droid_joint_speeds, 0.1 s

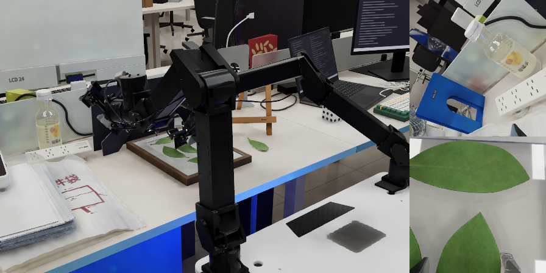R joints 41 144 128 -41 21 30, 502 38 30, 58 3 -82, 7 -100 1, 50. L joints -3 93 53 34 -15 52, 499 325 210, 97 22 -14, 1 -60 -80, 70. Camera -610 830 627, 73 -57 -39, -62 -79 0

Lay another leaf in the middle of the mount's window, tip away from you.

[-0.01, -0.05, 0.02, -0.07, 0.03, 0.02, 0.44, 0.00, 0.00, 0.00, 0.00, 0.00, 0.00, 0.19]
